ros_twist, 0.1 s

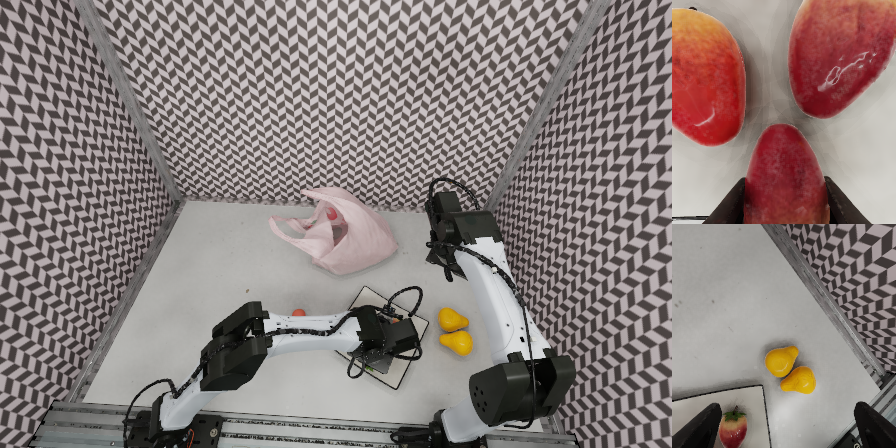R 316 -336 262, 29 -46 -84, -61 -77 21, 92. L 187 -145 44, 28 -13 -95, -41 -91 1, 47. Camera -116 -48 881, 66 2 -75, 5 -100 2

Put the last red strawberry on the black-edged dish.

right_twist: {linear: {x: 0.000, y: 0.000, z: 0.000}, angular: {x: 0.00, y: 0.00, z: 0.00}}
right_gripper: {position: 0.092}
left_twist: {linear: {x: -0.004, y: 0.001, z: 0.002}, angular: {x: 0.00, y: 0.00, z: 0.00}}
left_gripper: {position: 0.003}
